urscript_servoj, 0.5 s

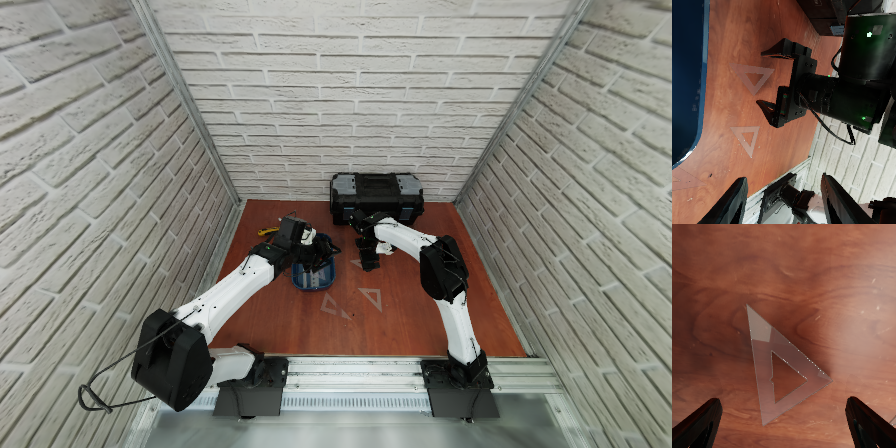R joints 33 131 107 -63 1 112, 382 -60 35, 4 1 -100, -98 -18 -4, 87. L joints -23 79 57 -25 34 -60, 301 73 197, 29 -74 -61, 25 -55 80, 55. Camera -48 65 799, 63 0 -78, 0 -100 1
servoj([0.5782, 2.2942, 1.8669, -1.0971, 0.0221, 1.9634]) # right
rq_move(4) # right
servoj([-0.4069, 1.3840, 1.0003, -0.4325, 0.5913, -1.0461]) # left
rq_move(96) # left

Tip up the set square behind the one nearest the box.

servoj([0.5798, 2.3324, 1.8615, -1.1019, 0.0330, 1.9551]) # right
rq_move(2) # right
servoj([-0.4069, 1.3840, 1.0003, -0.4313, 0.5913, -1.0468]) # left
rq_move(94) # left
